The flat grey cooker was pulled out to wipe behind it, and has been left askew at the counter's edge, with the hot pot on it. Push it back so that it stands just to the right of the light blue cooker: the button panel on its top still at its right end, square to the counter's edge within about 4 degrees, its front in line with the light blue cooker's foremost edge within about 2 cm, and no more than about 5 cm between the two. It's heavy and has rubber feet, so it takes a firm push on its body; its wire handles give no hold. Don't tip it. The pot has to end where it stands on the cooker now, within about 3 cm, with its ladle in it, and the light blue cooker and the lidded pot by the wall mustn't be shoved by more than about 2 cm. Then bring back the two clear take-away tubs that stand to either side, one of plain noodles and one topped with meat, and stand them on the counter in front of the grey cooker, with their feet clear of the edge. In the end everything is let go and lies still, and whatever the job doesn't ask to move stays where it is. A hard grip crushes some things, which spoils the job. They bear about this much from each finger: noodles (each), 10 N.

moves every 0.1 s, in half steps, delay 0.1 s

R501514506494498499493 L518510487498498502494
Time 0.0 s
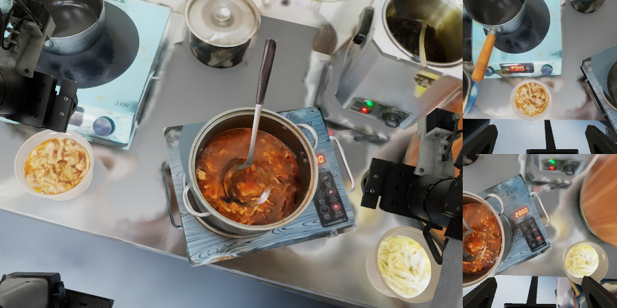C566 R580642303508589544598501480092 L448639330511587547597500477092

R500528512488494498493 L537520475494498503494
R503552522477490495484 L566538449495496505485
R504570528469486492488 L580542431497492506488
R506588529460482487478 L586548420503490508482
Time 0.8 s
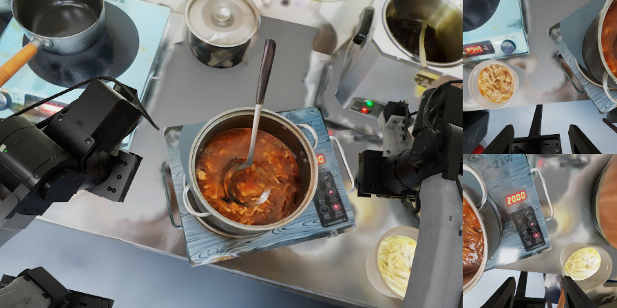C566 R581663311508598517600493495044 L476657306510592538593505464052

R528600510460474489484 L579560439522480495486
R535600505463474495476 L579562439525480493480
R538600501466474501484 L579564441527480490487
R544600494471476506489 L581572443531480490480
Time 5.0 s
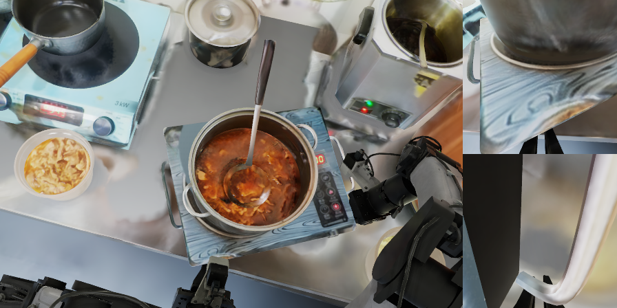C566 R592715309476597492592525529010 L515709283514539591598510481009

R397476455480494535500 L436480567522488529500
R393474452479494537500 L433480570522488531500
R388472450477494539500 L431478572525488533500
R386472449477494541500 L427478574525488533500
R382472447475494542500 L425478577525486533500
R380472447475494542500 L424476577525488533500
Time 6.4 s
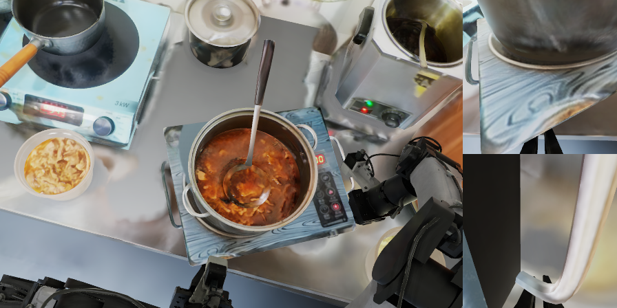C566 R591714309476597492593526526009 L515709284517539591597509478009

R372468449478494545500 L413474586526484531500
R370468449478494545500 L411474587528484531500
R368468449478494545500 L409474587528482531500
R368468449478494547500 L409474589529482533500
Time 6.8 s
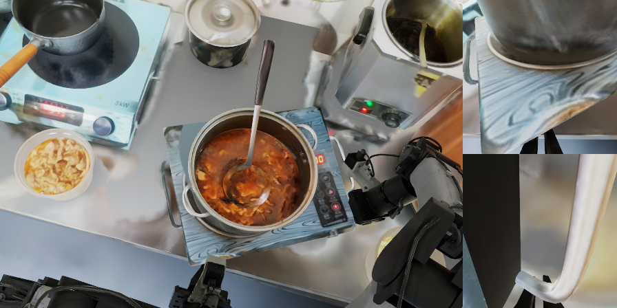C566 R591714309476597493594525525009 L515709284519540590597506477008

R370468449478492547500 L411476587529482533500
R370468449478492547500 L409476589529482533500
R368468449478492547500 L407474589531480532500
R370468451478492547500 L411476589531480534500
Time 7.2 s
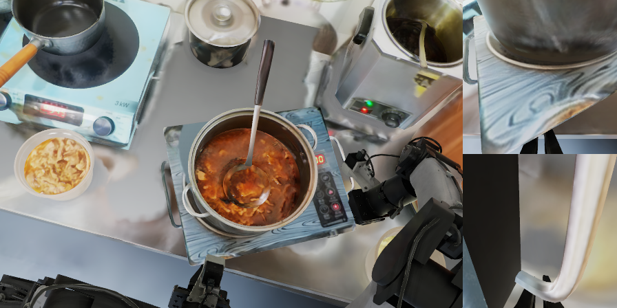C566 R591714309476597493594525524009 L515709284520540590597505476008

R370468449478494547500 L409474589531480534500
R368468449478494547500 L407474591531480532500
R370468451478494547500 L411476589531480532500
R370468451478494549500 L409476591531480532500
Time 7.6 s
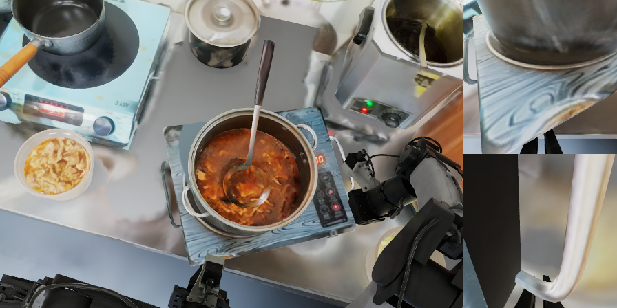C566 R591714309476597493594525524009 L515709284520540589597505476008

R368468449478494549500 L407474591531480532500
R366468449478494549500 L408474593531480532500
R370468451478494549500 L409474591531480532500
R368468449478494549500 L408474593533478532500
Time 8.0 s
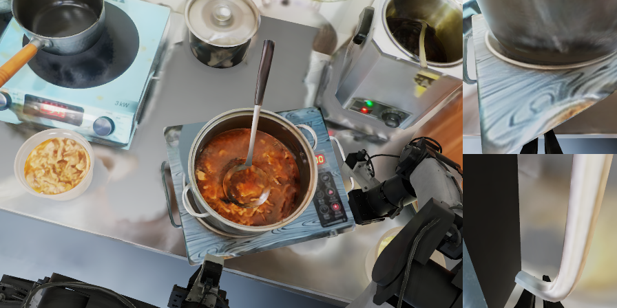C566 R591714309476597493594525523009 L515709284521540589597504475008

R368468449478494549500 L406474593533478532500
R370466451478494549500 L410474593533478532500
R368466451479496551500 L408474593533478532500
R368466451479496551500 L406474595533478532500
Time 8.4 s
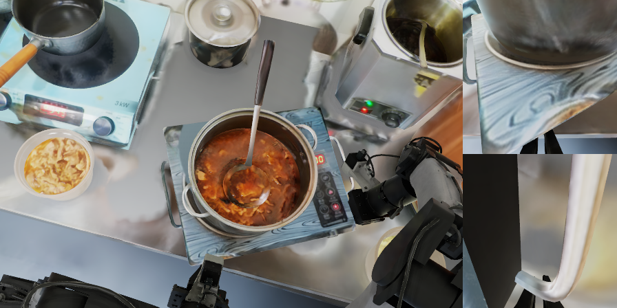C566 R591714309476597493594525523009 L515709284521540589597504475008

R370466451479496551500 L410474593533478532500
R370466451479496551500 L408474595532478530500
R368466451479496551500 L406474595532478530500
R370466451479496551500 L410474595532478530500
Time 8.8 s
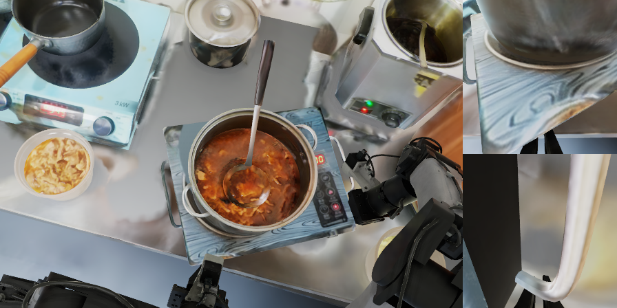C566 R591714309475597493594526523009 L515709284522540589597503474008

R370466451479496551500 L408474595532476530500
R368466451479498551500 L406474597534476530500
R368466451479496551500 L406474597534476530500
R368466451479496551500 L406474597534476530500
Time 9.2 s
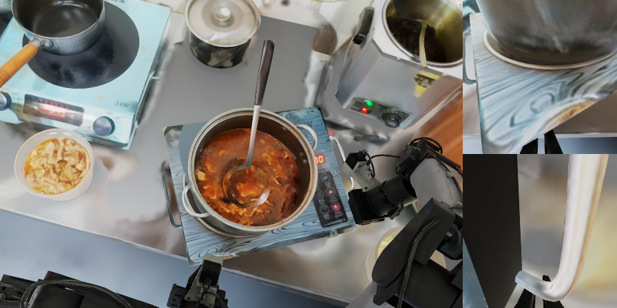C566 R591714309475597493594526522009 L515709284523541589597502474008

R364466450479496551500 L402474598534476530500
R364466450479496551500 L402474598535476532500
R366466449479496551500 L402474598535476532500
R366466449481494551500 L402474598535476534500
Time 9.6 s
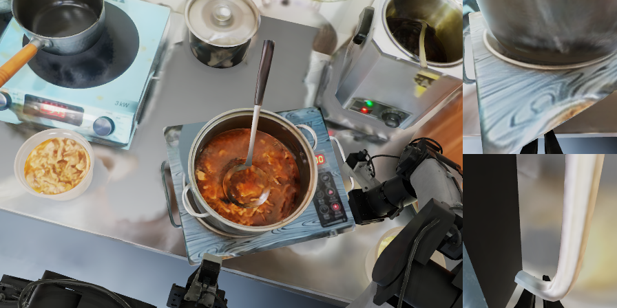C566 R591714309475596493594526521009 L515709284523541588596501474008

R366466449481494551500 L402474598535476534500
R366466451481494551500 L402474598535476534500
R366466449479494551500 L402474598535476534500
R366466449479492551500 L402474598535474534500
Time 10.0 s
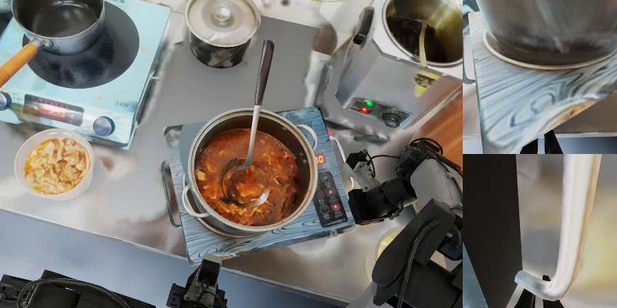C566 R591714309475597494594526521009 L515709284524541588596501473008

R366466449479492551500 L402474598535474534500
R366466449479492551500 L402474598535474534500
R366466449479492551500 L404474598535474534500
R366466449479492551500 L402474598535474534500
R366466449479492551500 L404474598535474534500
R366466449479492551500 L402474598535474534500
R500500500500500500500 L500500500500500500500
hold
R496500497 L496498497
R492500499 L490498499
R492500499 L490498499
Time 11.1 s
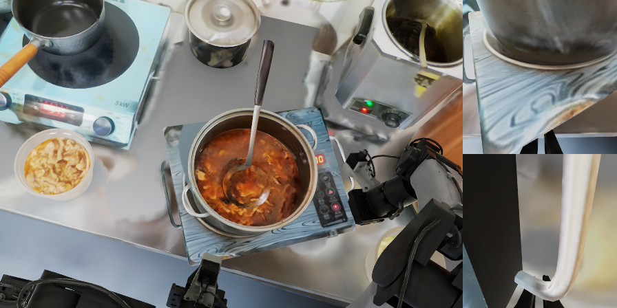C566 R591714309474596494594526521009 L515709283523541588597501474008

R492500499 L492498501
R492500499 L494498501
R492500499 L494500501
R494500497 L494498501
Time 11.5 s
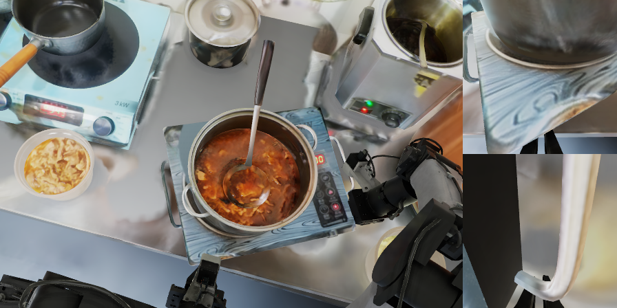C566 R591714309474596494594526521009 L514709283523541589597501475008

R495496505502490502500 L494502503508496517500
R499492510504482501500 L494506503516490532500
R500490512504480499500 L496506503519488538500
R497490510504484499500 L496504503511490525500
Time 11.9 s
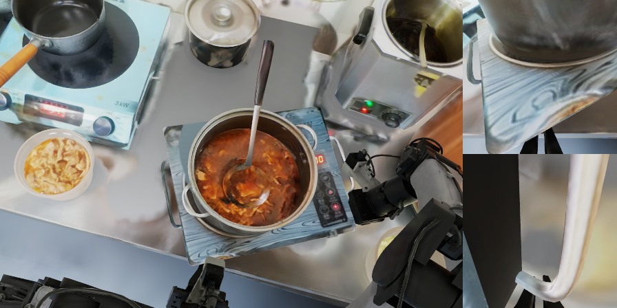C566 R591714310474596494593526525009 L514711283514537592596518478008

R501490508504490499500 L500496502505494507500
R503490508502492500500 L504496499
R505490507502494500500 L508498497
R509490507 L512498496
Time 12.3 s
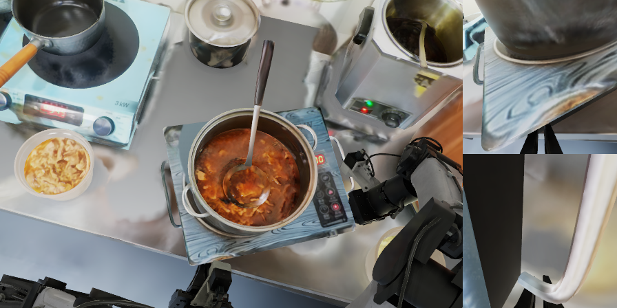C566 R591714310474596493592527529009 L513711283510535593595523481008

R513492506 L515498494
R517492508 L519500491
R519492508 L521500491497500492500
R521492507 L525502489497500490500
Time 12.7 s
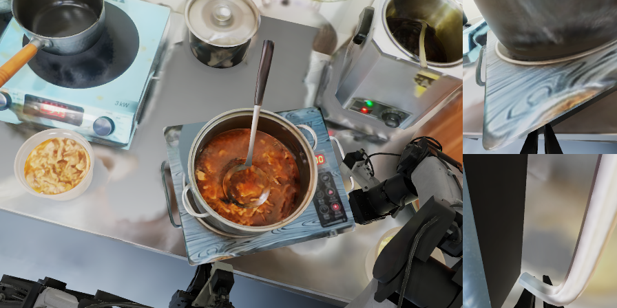C566 R591714310473596492591528530009 L513711283509534594595526482008

R525492509 L528504486494500489500
R530492512505502495500 L530506486494500489500
R530492514505502493500 L528506486494500489500
R528492514507502493500 L524506487494500489500
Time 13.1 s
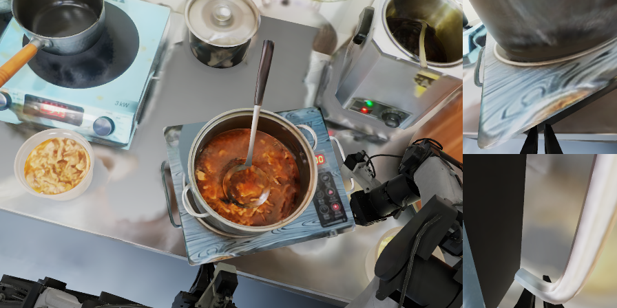C566 R592715309472596491591530530009 L515710283508534594595527482008

R524492515507502493500 L520506487494500487500
R522492515505502493500 L519506489494500487500
R522492515505502493500 L521506489494502487500
R522492515505502493500 L521506489494502489500
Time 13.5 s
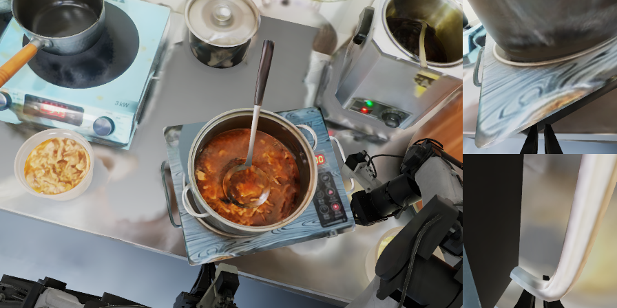C566 R592714309471595490590530530009 L515710283508533594595527483008

R524494517507502491500 L519506489494502489500
R525496519509502491500 L517506492494500489500
R525496519509502491500 L515506494495500491500
R525496519509502491500 L515506494495500491500
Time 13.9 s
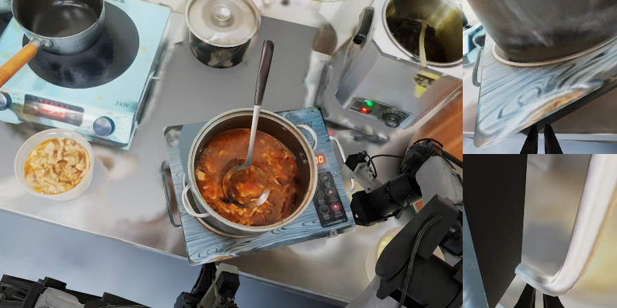C566 R592714308471595489590531530010 L515710283508534594595526482008

R513494522512500486500 L509506507494500485500
R508490527516496484500 L504506518493500479500
R501488526516496484500 L498504518493500479500
R495486525516496486500 L498496518495498480500
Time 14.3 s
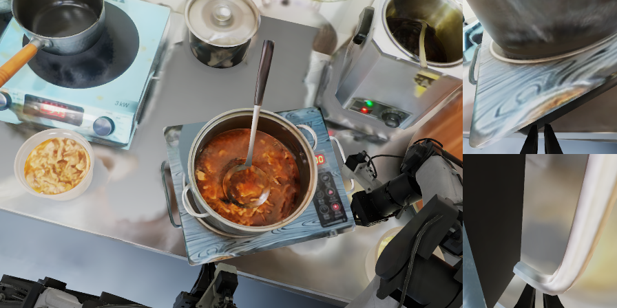C566 R593715310474596492591527532010 L515713283511535593596522481008

R468480500506496499500 L486482530505496493500
R442478477495496511500 L467474541513494508500
R426480461489496520500 L458470546517494518500
R415480453483496526500 L450466551519494524500
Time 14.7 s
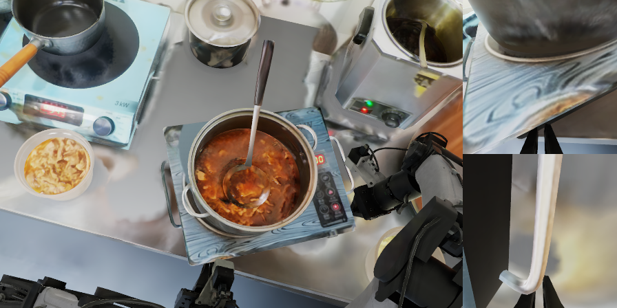C566 R594713313477597497592522533010 L516713284511536593597517482009

R412480447481496527500 L447464556522494525500
R412478445479496527500 L441462560524494529500
R418480446481498525500 L440460563524492531500
R420478448481498525500 L438458565526492531500
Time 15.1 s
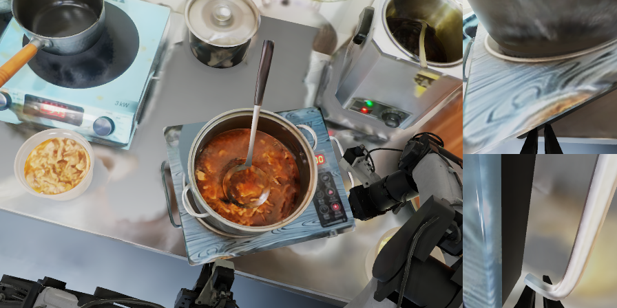C566 R590713312472596495590528534010 L516713284511536593597518481009

R420478446481498525500 L436456567527492533500
R416476443479498527500 L433454570529492534500
R411476441478498529500 L433452572529492534500
R409474440478498529500 L431450572529490534500
R407474440478500529500 L429450574529490534500
R405474440478500529500 L427450574529490534500
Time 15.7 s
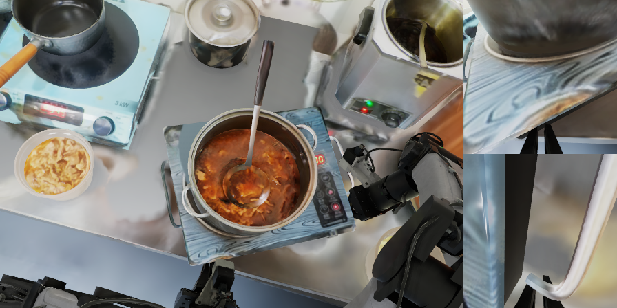C566 R590713312472596495590528533010 L516713284512536593597518481009

R403474440478500531500 L425450577529490533500
R403474440478500531500 L425448577529490533500
R401476439478498531500 L424448579529488533500
R399476439478498531500 L422448579529488533500
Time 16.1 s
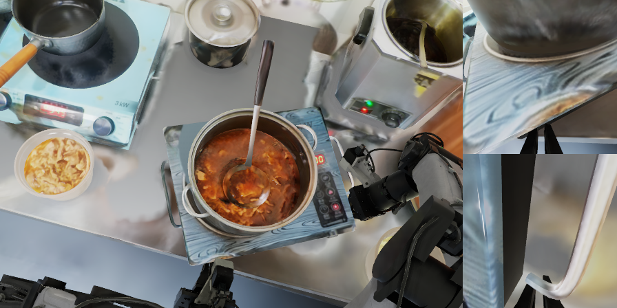C566 R590713312472596495591528532010 L516713284513537592597516480009

R399476439478498533500 L420446581529488533500
R397476439478498533500 L420446581531488532500
R395476439478498533500 L418446584531486534500
R395476437478498533500 L416446584533486536500
